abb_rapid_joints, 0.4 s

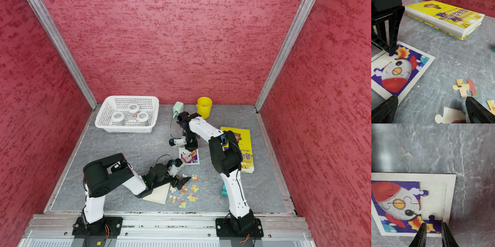R joints 28 129 105 -66 0 -67, 381 -97 29, 0 -1 -100, 99 10 0, 19. L joints -55 115 32 59 3 -2, 249 -63 19, 49 -77 -41, -83 -55 5, 93. Camera -118 -66 866, 63 0 -78, 1 -100 1
T_ROB_R: MoveAbsJ [28.5,128.8,104.8,-65.8,0.4,-67.1], vmax, fine, tool0;
T_ROB_R: g_MoveTo 18.8;
T_ROB_L: MoveAbsJ [-55.2,114.6,32.5,58.6,2.7,-2.1], vmax, fine, tool0;
T_ROB_L: g_MoveTo 92.9;

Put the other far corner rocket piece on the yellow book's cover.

T_ROB_R: MoveAbsJ [28.8,129.5,104.3,-65.0,0.2,-66.9], vmax, fine, tool0;
T_ROB_R: g_MoveTo 17.5;
T_ROB_L: MoveAbsJ [-55.0,115.2,32.4,57.3,3.7,-2.8], vmax, fine, tool0;
T_ROB_L: g_MoveTo 93.1;
